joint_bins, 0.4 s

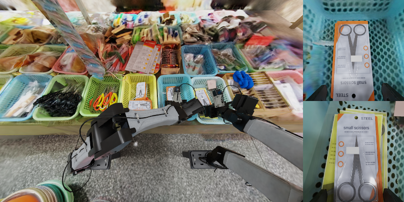R joints -21 71 22 -5 -17 -28, 281 -364 58, 64 7 -76, 19 -98 7, 75. L joints -67 137 106 -31 -42 -58, 313 -151 63, 74 -6 -66, -1 -100 8, 76. Camera 54 -11 575, 46 0 -89, -1 -100 -1

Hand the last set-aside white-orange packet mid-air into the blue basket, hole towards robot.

128 128 128 128 128 128 207 128 126 127 129 127 128 209
